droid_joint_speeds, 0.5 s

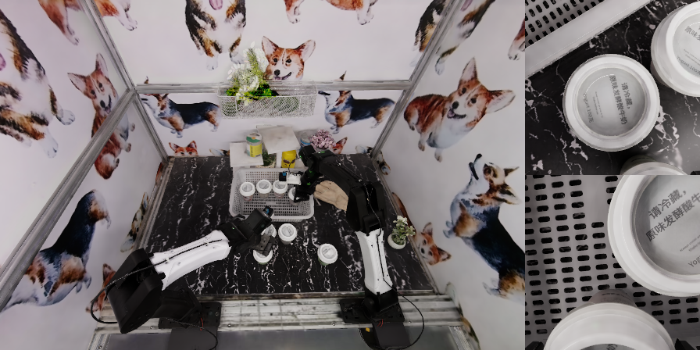R joints 18 133 118 -66 -18 -61, 444 -97 81, 2 35 -94, 99 -14 -3, 73. L joints -49 80 49 -29 -7 -12, 232 63 108, 42 -29 -86, -57 -82 0, 84. Camera -114 58 882, 64 -1 -77, -2 -100 -1

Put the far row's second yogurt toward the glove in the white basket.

[-0.02, 0.23, 0.41, -0.20, 0.00, -0.03, 0.25, 0.05, 0.33, 0.12, 0.16, 0.01, 0.04, 0.06]
